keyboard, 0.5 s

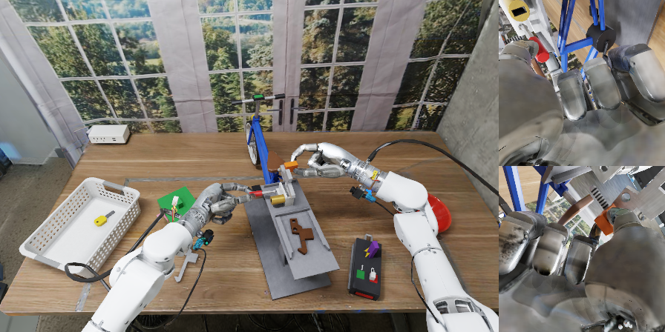R 118 588 579, -94 29 -18, 21 7 -97, 12, tips -33 -155 235, -33 -176 236, -11 -149 138, 9 -149 135, 27 -154 126. L 7 639 527, 97 17 16, -22 53 81, 11, tips -49 157 229, -49 177 230, -27 152 133, -6 155 129, 17 164 122. Camera 850, 0 71 70, 100 0 0

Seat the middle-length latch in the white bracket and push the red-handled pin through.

R> d3 f12 s1 k2 e1 l1 x12 L> f1 x11
